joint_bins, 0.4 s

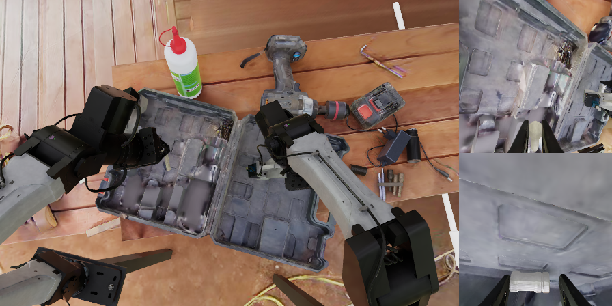R joints 35 127 94 -68 21 -67, 340 -147 27, 6 -40 -92, 97 23 -4, 53. L joints -17 80 55 -40 16 -40, 297 173 123, 31 -38 -87, 26 -85 46, 15. Camera 157 -1 769, 25 5 -97, 22 -98 0

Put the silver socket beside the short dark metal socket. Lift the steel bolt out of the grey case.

128 128 128 128 128 128 145 128 128 128 128 128 128 0
